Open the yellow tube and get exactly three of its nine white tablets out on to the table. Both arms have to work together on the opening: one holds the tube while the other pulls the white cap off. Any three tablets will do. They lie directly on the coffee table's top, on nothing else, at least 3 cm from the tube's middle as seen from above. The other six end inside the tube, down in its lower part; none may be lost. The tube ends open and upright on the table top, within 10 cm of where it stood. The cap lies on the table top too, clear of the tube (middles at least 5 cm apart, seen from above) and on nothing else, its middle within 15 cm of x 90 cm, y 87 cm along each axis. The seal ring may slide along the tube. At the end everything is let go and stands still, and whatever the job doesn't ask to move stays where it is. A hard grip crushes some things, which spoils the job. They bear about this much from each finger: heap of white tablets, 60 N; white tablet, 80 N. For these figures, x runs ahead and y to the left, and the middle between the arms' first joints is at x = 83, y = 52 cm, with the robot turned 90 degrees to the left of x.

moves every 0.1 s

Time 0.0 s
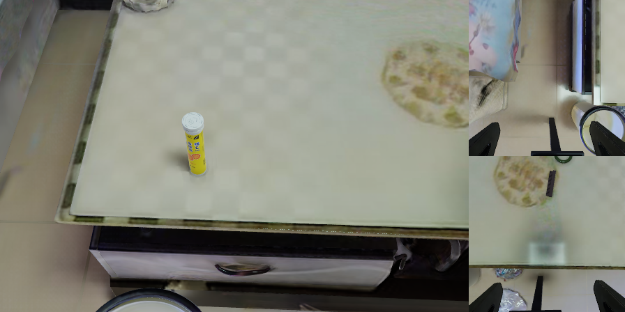C555 R622618351502588548600499498093 L383619354501589546600499498092

R488502502502496501500 L508503501502503498500
R476505504503492503500 L516507503504507497500
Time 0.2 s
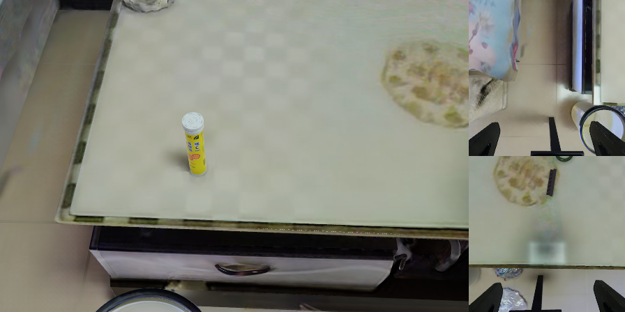C555 R622618351502588547600499498093 L383620354501589545600499498092

R463505506505488504500 L526508504507511495500
R455501506508486506500 L533504502510513493500
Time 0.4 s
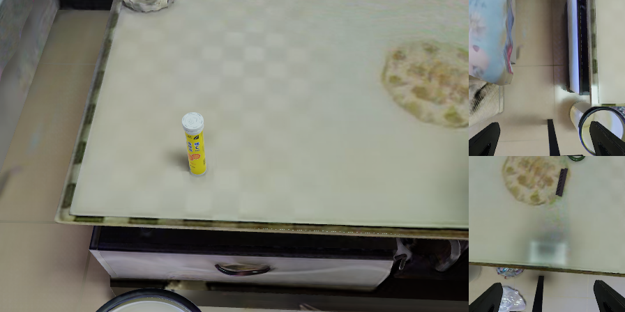C555 R615622353497588547600500507093 L387624356506588547600497493092

R453499505509485507500 L536501500511514493500
R452499504509485508493 L537502500510515493500
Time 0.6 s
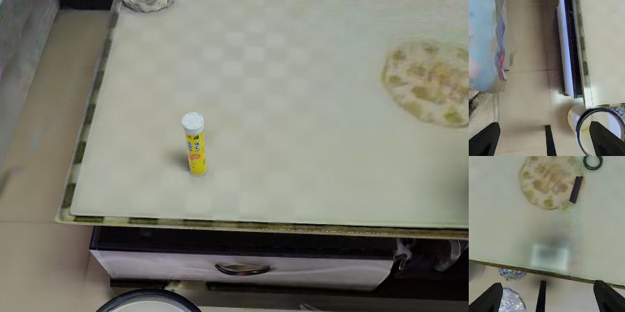C555 R610622354492586550599502513093 L391625356510586550599495489092

R451501504509485508493 L537504501510516492500
R451501503508485508500 L535504501510515492500
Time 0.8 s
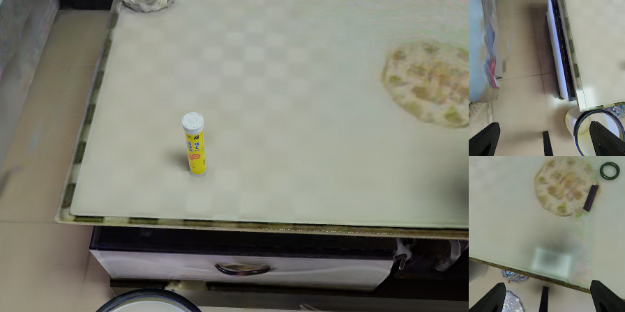C555 R603624355485584552598504521086 L396627357516583553598492481092

R452501502507485508500 L536504500510516492500
R452501503507485509500 L537503499510516492500
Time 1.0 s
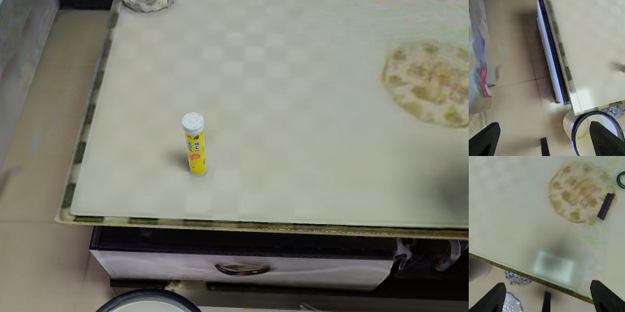C555 R594626357477581553595506531086 L402630358525580555596489473092

R453501503507485509500 L537503499509516492500
R452501502507485509495 L537503499509516492500
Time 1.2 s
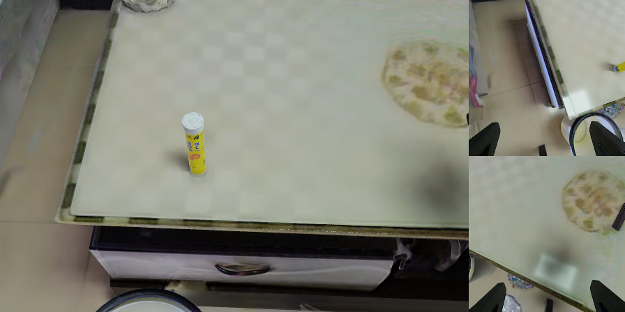C555 R587627359470579554592508539085 L407632359531576556593487465092

R451500501507485509495 L536504499510516492500
R452500500507485508500 L536504498510516492500
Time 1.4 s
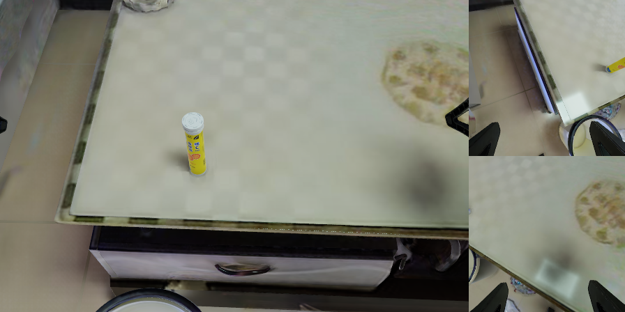C555 R581628360465576554589509545082 L411633360536573557591486460092

R453501500506485508500 L536503498509516492500
R453502501505484508500 L536503498509516492500
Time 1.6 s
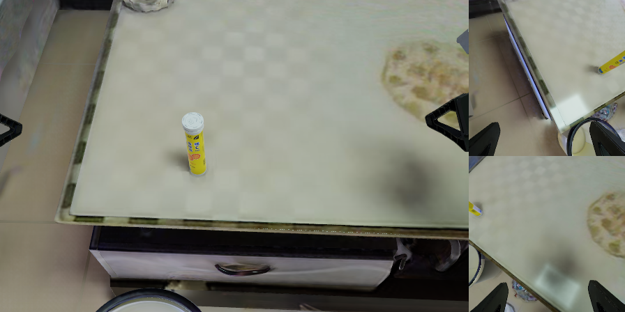C555 R574629360458573554585510552082 L416635361543570558587485453092

R453505502504484508500 L535503498509516492500
R451508502504483507494 L535503497509516492500
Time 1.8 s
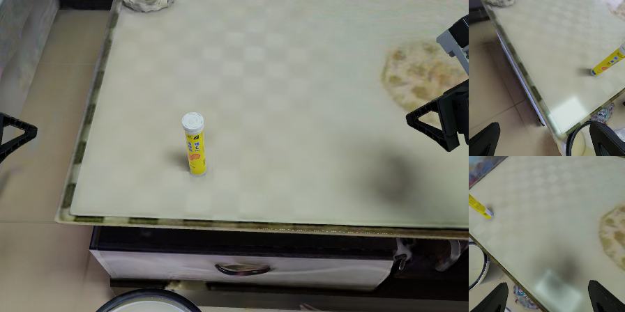C555 R565630362450568553579511560080 L422638362551564557582484445092

R451510501504483507494 L536503496509516492500
R452508501504483507500 L535503496509516493500
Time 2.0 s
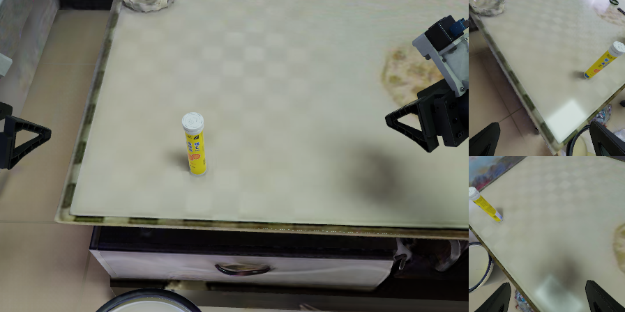C555 R558631363444565551574512566076 L427639363557559557577484439092

R452508501504483506500 L535505496508516493500
R451508501504482506500 L535506497508516493500
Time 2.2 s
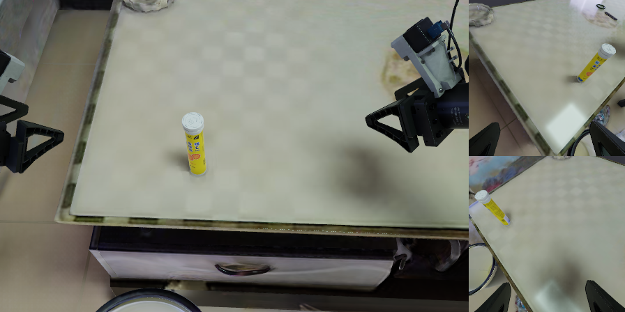C555 R551633365438561548568512572076 L432640363563554556572485433092

R452509500504482506500 L534509498507516493500
R453509499504481506494 L534512497506517493500
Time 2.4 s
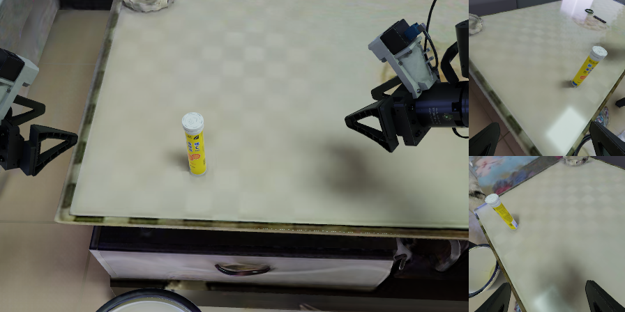C555 R544634366432558545562512578075 L437642364569549554567486427092

R452509498505481506494 L534512497506517493500
R452508498505481506500 L534511496506517494500
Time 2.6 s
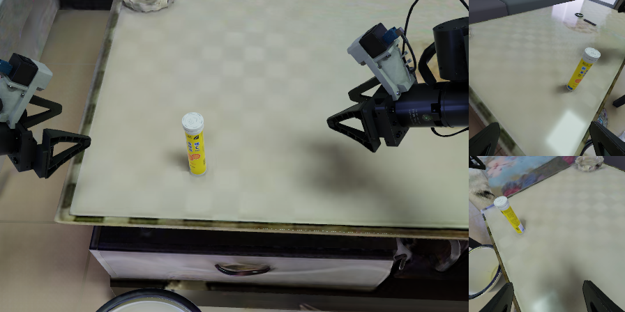C555 R537637367427555541555512583071 L442644365574545550561487422092

R451507498506481506500 L534511495506517494500
R451504499506481506500 L534510496506517494500
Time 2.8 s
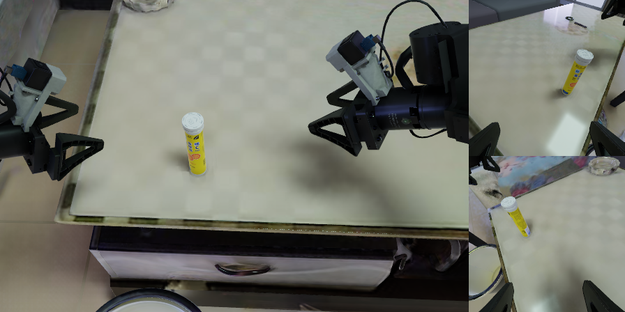C555 R530640367423553535548512587071 L447645366579540547555489417092

R451499500507481507500 L533511496506516494500
R449493502509481508500 L534511496506516494500
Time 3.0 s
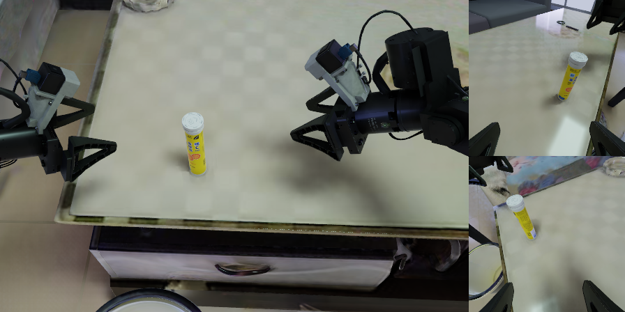C555 R523644368419551529541511591071 L452647366583535543548491413092

R449488503510481509500 L533511495506517494500
R451488501509481508500 L531510495505516494500
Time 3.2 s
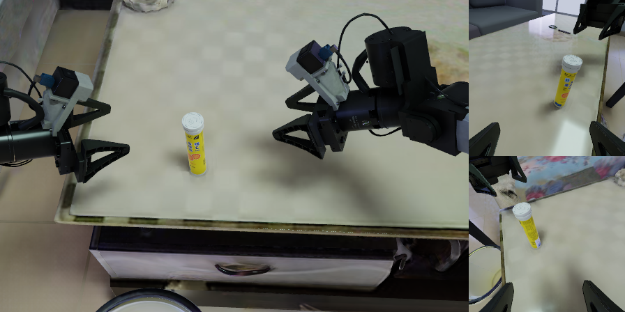C555 R516645369416548524533510594071 L457649367587531538542493409092

R463487499507485507500 L522508494503512496500
R468486498507487507500 L520505494503511496500
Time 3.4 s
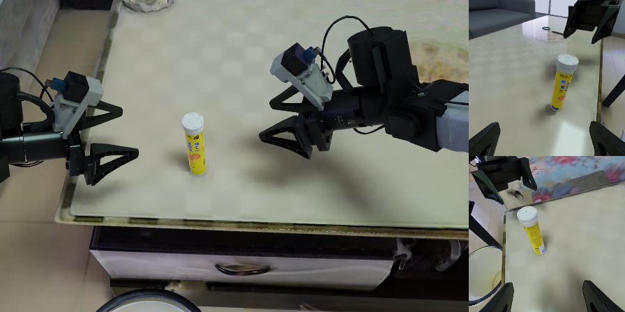C555 R512646369414547520528509596071 L460651367589529534538493408092

R470484498507488507500 L518501496504510496500
R470485499507489507500 L518502496504510497500
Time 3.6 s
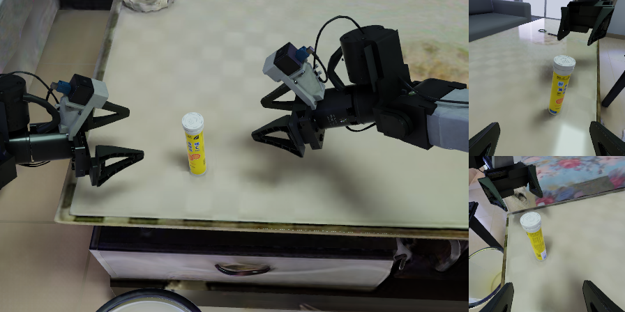C555 R508646370412544517523508597071 L462652367591527531534494406092

R473487498506490506500 L516500497504509497500
R476487498506491505500 L515496499505508497500
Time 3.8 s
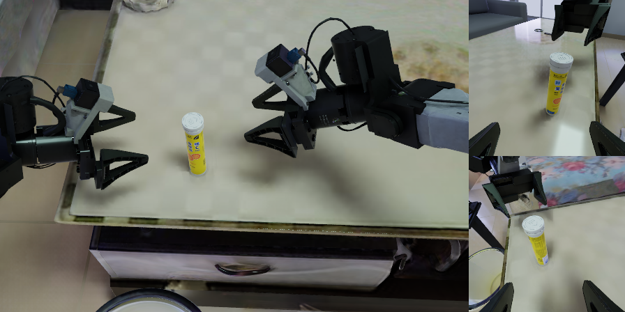C555 R506646370411543515520507598071 L464654367592526529531494405092

R479486498506491505500 L513493500505507497500
R480485498506492505500 L513491500505507497500
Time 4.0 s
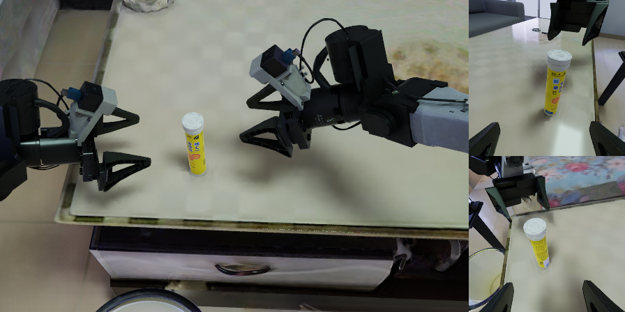C555 R504647370410542513517506598071 L465655366593526527529493405092

R481486498506492505500 L513488502506506496500
R480486498505493505500 L514487503506506496500
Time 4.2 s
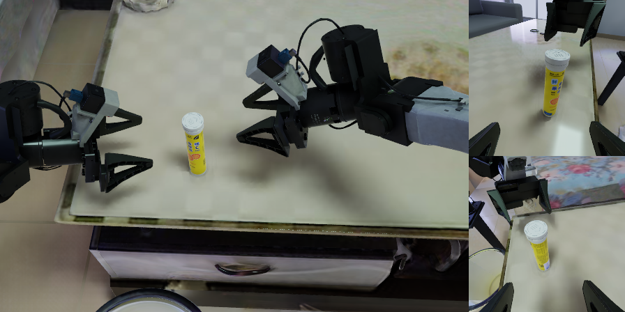C555 R502647370410542512515505599071 L466656366594525525527494404092

R481486498505493505500 L513487503506506497500
R484486498505494505500 L511486503505505497500
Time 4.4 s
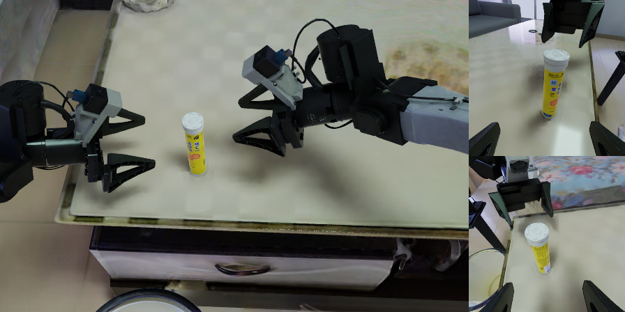C555 R501647370409541510514505599071 L467656366594525524526494404092

R487485497505495504500 L509485503506504497500
R489485497504496504500 L508485503506504497500
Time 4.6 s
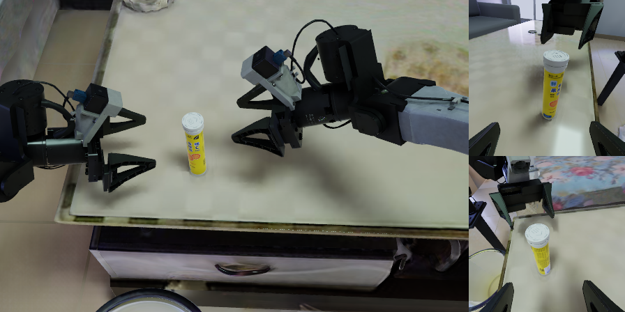C555 R500647370409541510513505599071 L467656366594524524526494404092

R489485497504496504500 L508486502505504497500
R489485498504496504500 L508486502505503498500
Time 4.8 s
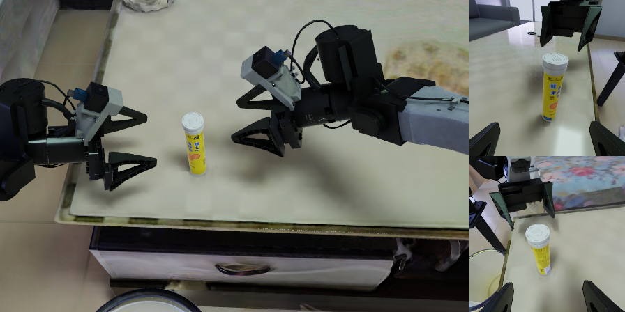C555 R500647370409540510513504599071 L468655367595523523525496403092

R489485498504496504500 L506488502504503498500
R492488498503497503500 L503493501503502499500
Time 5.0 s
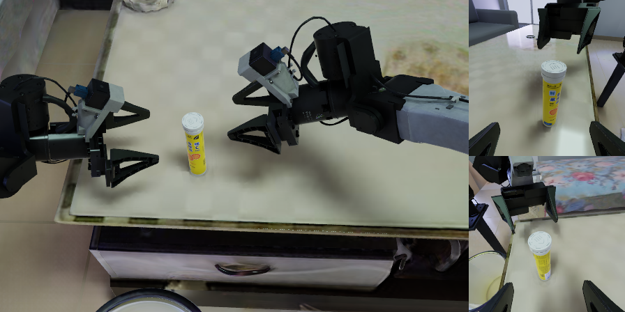C555 R499645370408539509511503599071 L469653367595522522523497403092

R496494498 L501497500
R498499499
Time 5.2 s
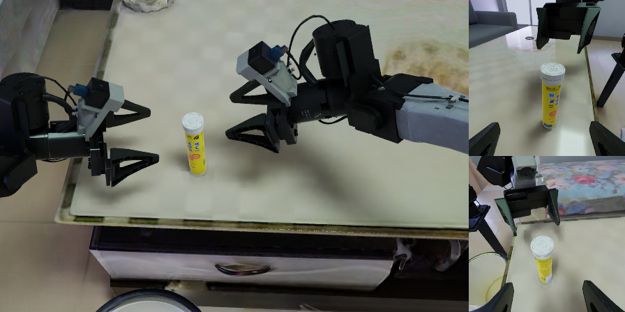C555 R498643370408537508510502600071 L469652367595521521522498403092

hold
hold
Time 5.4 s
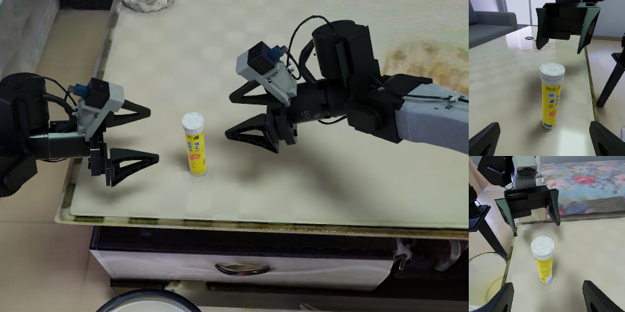C555 R498644369407537508509502600071 L469652367595521521522498403092

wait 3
R488500501 L515504500
R478501500 L526507500
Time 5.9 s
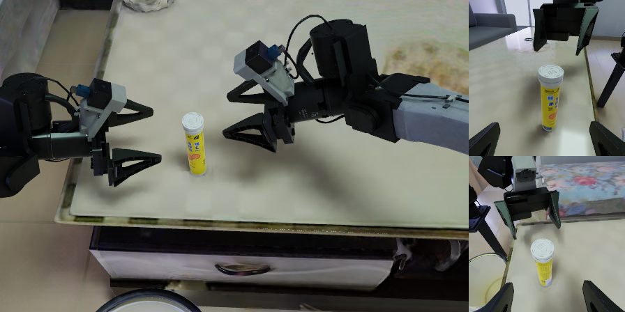C555 R496643370407536508508501600071 L472652366596520520520500402092

R473503500 L532510500
R483505501 L519508503497496501500
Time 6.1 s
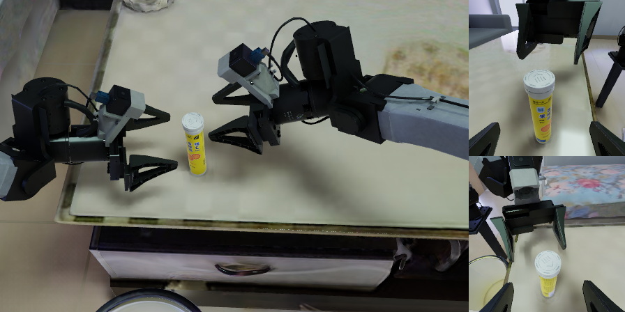C555 R490643368407536506506500600071 L477654365596520518518501402092

R488504504498503499483 L514504508497495501460
R490503506498504499483 L513501510498495500460
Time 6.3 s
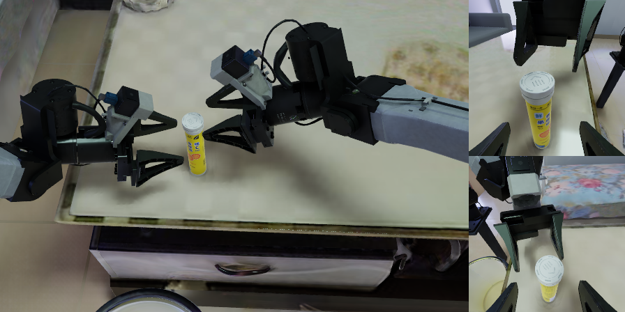C555 R489644369407536506506500600058 L480655366596521519519501402063

R489502505498503499492 L515501509498495500480
R490504503498503499500 L513503507497496500500
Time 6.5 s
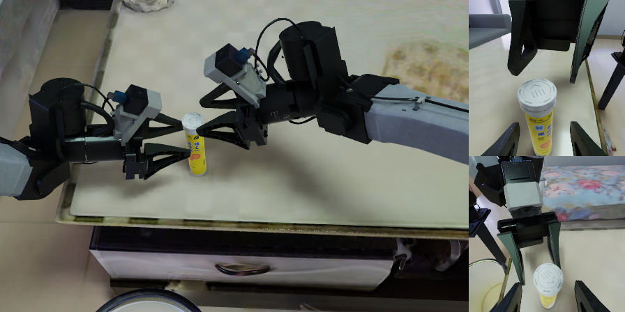C555 R487643369407536506507500600054 L482655366596520519519501402053

R492505503498503499500 L510502507497496500500
R494505503498503498500 L508501508497496500500
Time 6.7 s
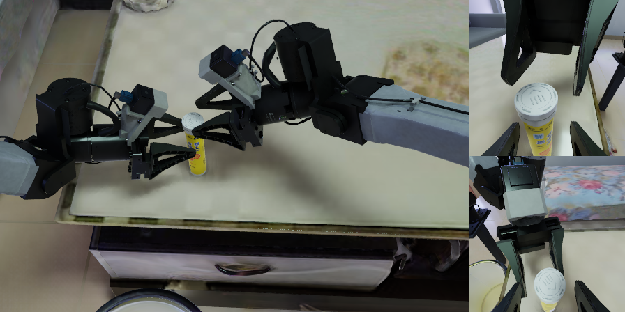C555 R485644369407536506506500600054 L484655367596520519519501402052

R494504503498503498500 L508501507497496500500
R494503503498503499500 L508502506497496500500
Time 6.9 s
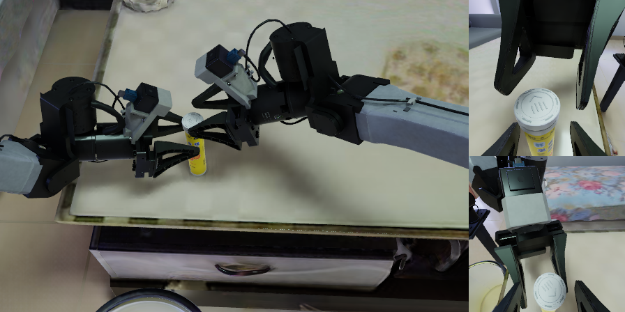C555 R483643369407536506506499600054 L486655367596520519520501402052

R494505503498503498500 L508503506497496501500
R497506503497503498500 L505502505498496501500
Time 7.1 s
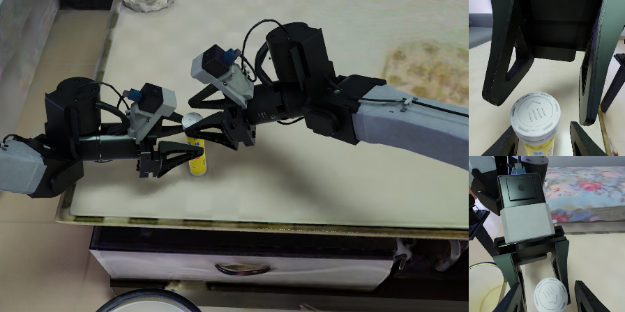C555 R482643369407536506506499600054 L487655367596520519520501402052

R499506503497503498500 L502501505498496500500
R501505503497503498500 L500503505497497501500
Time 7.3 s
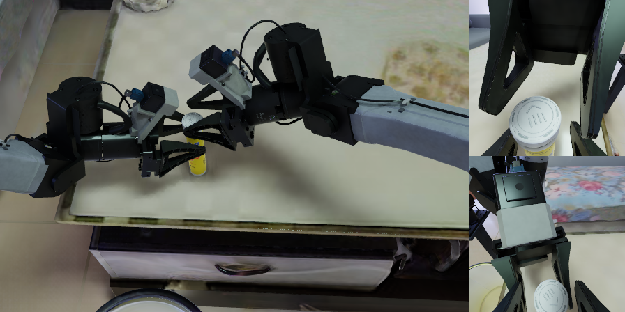C555 R482644369407536506507499600054 L488655368596520520520501402052

R502505503498503498500 L500503504497497501500
R502505503498503498500 L500503504497497501500
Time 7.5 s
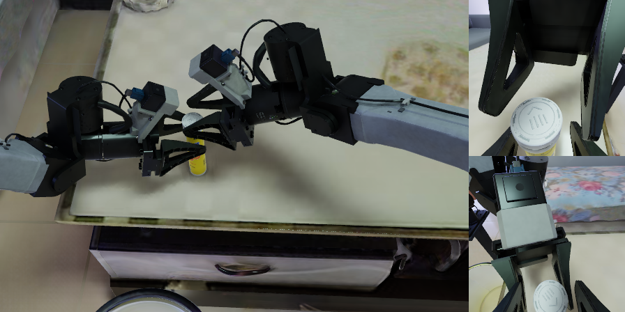C555 R482644369407536506507499600054 L488654368596520520520501402052

R502505503498503498500 L499503503497497501500
R502504502498502499500 L499503503497498500500
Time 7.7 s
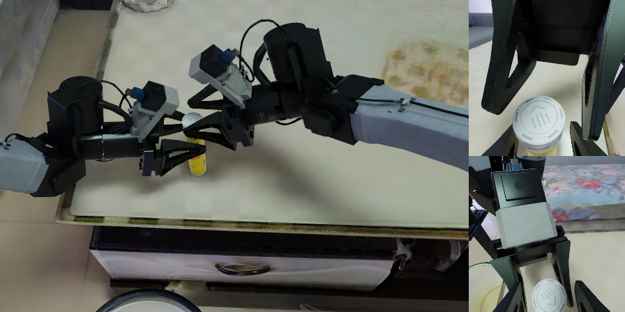C555 R482644369407537507508500600054 L488655368596521521522500402052

R501503502 L499502502
R501503501
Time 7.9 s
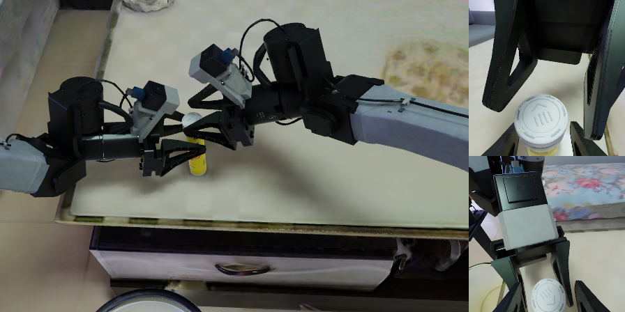C555 R482644369407537508509501600054 L488655368595521521522499402052

R501503501
R501502500
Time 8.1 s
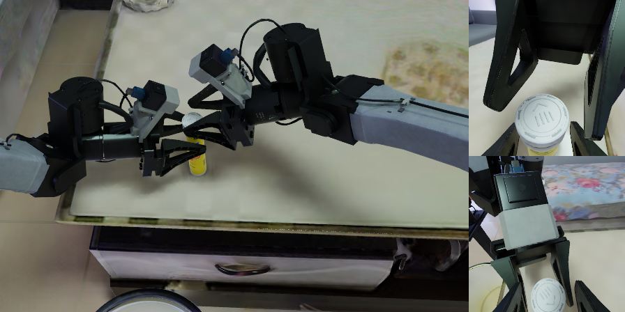C555 R482644369407537508509501600054 L488655368595521521522498403052

R501502500
R501502500
R501502500
R501502500
R501502500
R501502500
R501502500
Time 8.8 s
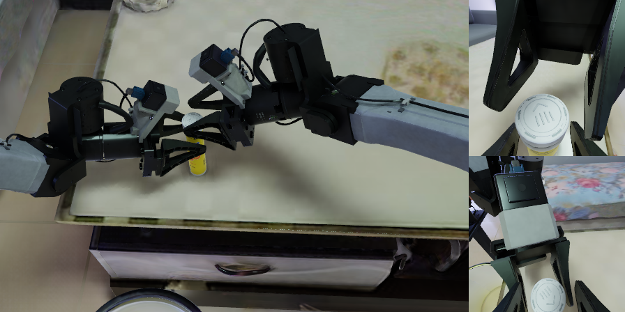C555 R482644369407537508509501600054 L488655368595521521522498403052

R501502500499500499491 L500500500501500500477
R501501500499500499491 L500500501501500500477
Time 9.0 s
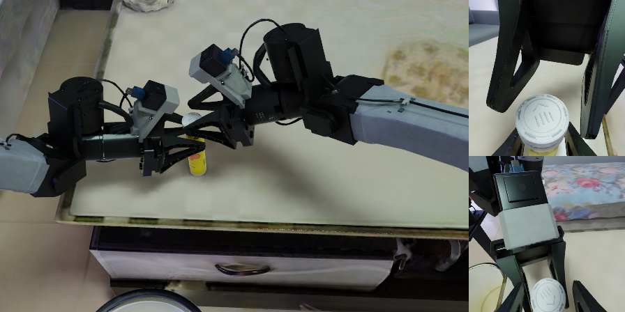C555 R482644369407537508509501600050 L488655368595521521522498403041

R501501500500500500480 L500500501500500500460
R500500500500500500484 L500500500500500500468
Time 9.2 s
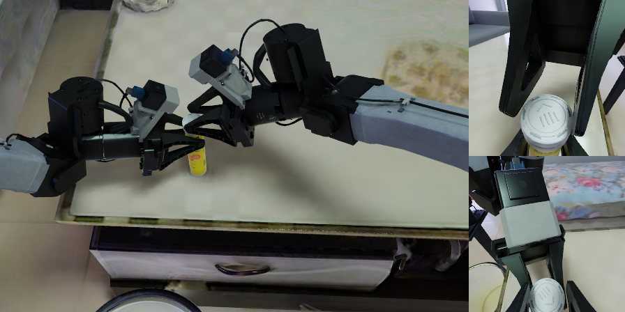C555 R482645369407537507508502600035 L488655369595521522523498403031

R500500500500500500492 L500500500500500500469
L500501499500501500469
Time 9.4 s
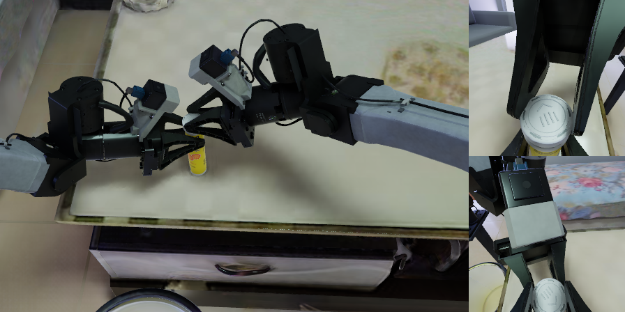C555 R482645369407537507508502600032 L488655369595521522523498403031

R501500502 L500501499500500500469
hold
R501500502500501500468
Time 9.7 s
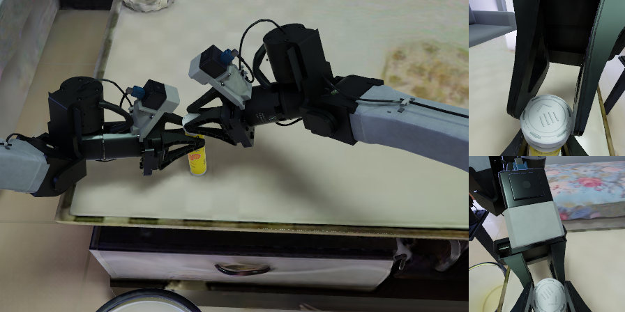C555 R482645369407537507508502600032 L488655369595521522523499403031

R501500501500501500467
R500500501500501500468
